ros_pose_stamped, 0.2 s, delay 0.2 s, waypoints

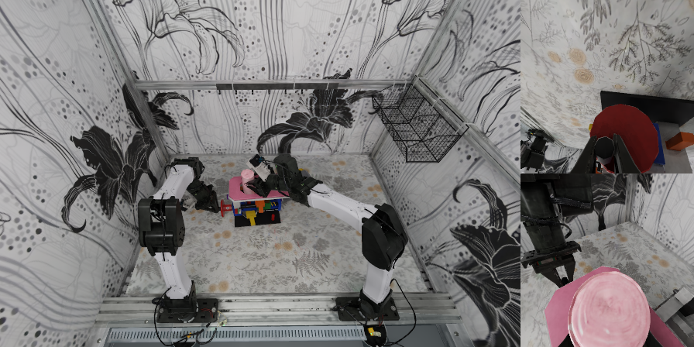R 385 96 237, 39 82 -42, 89 -46 -7, 40. L 336 239 119, -11 -41 -91, 99 6 -15, 14. Camera -129 58 895, 64 0 -77, -1 -100 -1
right_pose: {position: {x: 0.3849, y: 0.0958, z: 0.2369}, orientation: {x: -0.728, y: -0.422, z: -0.446, w: 0.305}}
right_gripper: {position: 0.0397}
left_pose: {position: {x: 0.3365, y: 0.2390, z: 0.1188}, orientation: {x: 0.659, y: 0.721, z: -0.191, w: 0.098}}
left_gripper: {position: 0.0141}

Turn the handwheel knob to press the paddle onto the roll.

right_pose: {position: {x: 0.3843, y: 0.0960, z: 0.2363}, orientation: {x: -0.727, y: -0.424, z: -0.445, w: 0.305}}
right_gripper: {position: 0.0000}
left_pose: {position: {x: 0.3215, y: 0.2391, z: 0.1188}, orientation: {x: 0.658, y: 0.720, z: -0.198, w: 0.096}}
left_gripper: {position: 0.0000}
